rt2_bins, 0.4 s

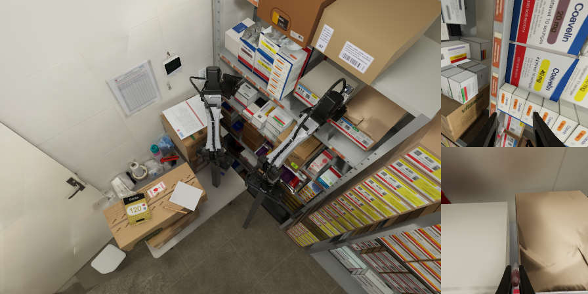R 324 -261 501, 89 -26 -37, -28 -96 0, 10. L 221 171 450, 88 -25 -40, 43 6 90, 40. Camera -493 -194 1407, 37 24 -90, 55 -84 0

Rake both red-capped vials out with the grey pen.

0 128 128 128 129 128 128 255 128 128 128 128 128 128 145
